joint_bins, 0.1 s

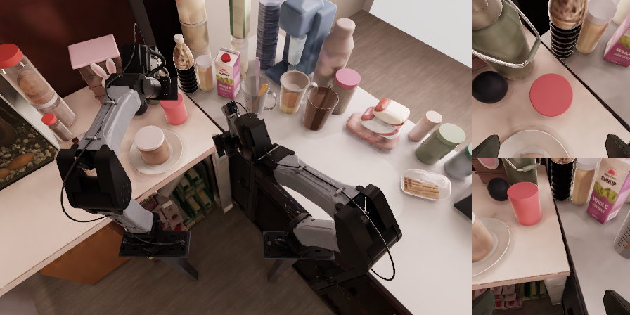R joints 38 66 38 -1 5 5, 297 -3 180, 74 47 -48, 53 -85 -3, 92. L joints -1 88 79 -38 0 0, 426 211 227, 69 -1 -73, -2 -100 0, 91. Camera -190 -46 849, 51 2 -86, 1 -100 -1

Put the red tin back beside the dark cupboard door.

113 122 136 112 125 124 255 128 131 114 144 128 128 255
